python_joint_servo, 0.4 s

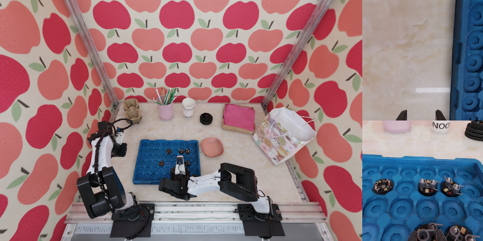R joints 80 123 70 -11 67 62, 231 79 46, 93 0 -36, 0 -100 2, 16. L joints 23 80 59 -58 6 22, 258 395 113, 24 0 -97, -2 -100 0, 26. Camera -128 80 875, 63 0 -78, 0 -100 0
right.servo_j([1.388, 2.155, 1.216, -0.185, 1.161, 1.074])
right.gripper.move(0.016)
left.servo_j([0.394, 1.388, 1.038, -1.009, 0.105, 0.392])
left.gripper.move(0.026)

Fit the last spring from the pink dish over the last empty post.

right.servo_j([1.388, 2.170, 1.217, -0.188, 1.163, 1.088])
right.gripper.move(0.010)
